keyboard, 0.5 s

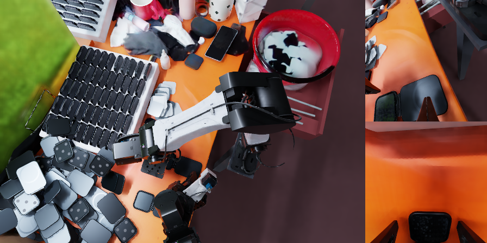R -70 753 110, -2 100 -1, 33 1 94, 77. L 31 738 57, 26 58 77, 76 37 -54, 0. Camera 770, 0 96 29, 100 0 0

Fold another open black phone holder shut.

R> d2 f1 w1 L> f6 s2
